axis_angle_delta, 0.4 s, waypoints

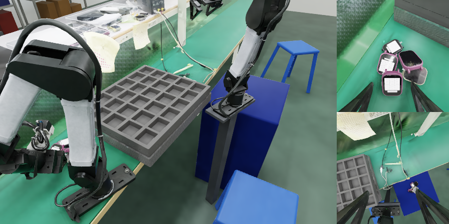R 270 -358 307, 47 -1 -88, -1 -100 0, 92. L 178 381 28, 48 -43 -77, -68 -73 -2, 74. Camera -402 403 581, 59 -51 -62, -65 -76 0

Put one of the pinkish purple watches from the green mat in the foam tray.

right position: -1.3 -2.0 -2.6; rotation: -0.46 0.42 -0.78 1.7; gripper: 6.6
left position: 0.0 0.0 0.0; rotation: -0.36 0.53 0.77 1.1; gripper: 3.5
